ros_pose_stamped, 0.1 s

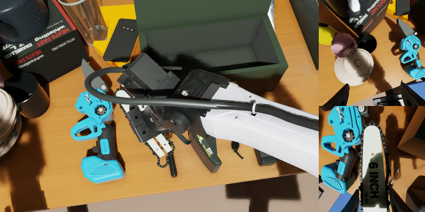R 252 59 137, 27 37 -89, 57 -80 -16, 45. L 253 373 295, 45 -10 -89, -21 -98 1, 74. Camera -1 -1 711, 45 4 -89, 3 -100 -4
right_pose: {position: {x: 0.2520, y: 0.0595, z: 0.1374}, orientation: {x: -0.931, y: -0.281, z: -0.186, w: 0.141}}
right_gripper: {position: 0.0447}
left_pose: {position: {x: 0.2530, y: 0.3732, z: 0.2950}, orientation: {x: 0.967, y: -0.100, z: 0.234, w: 0.029}}
left_gripper: {position: 0.0743}

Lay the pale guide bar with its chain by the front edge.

right_pose: {position: {x: 0.2492, y: 0.0612, z: 0.1307}, orientation: {x: -0.951, y: -0.188, z: -0.213, w: 0.126}}
right_gripper: {position: 0.0379}
left_pose: {position: {x: 0.2530, y: 0.3729, z: 0.2949}, orientation: {x: 0.967, y: -0.100, z: 0.234, w: 0.030}}
left_gripper: {position: 0.0739}
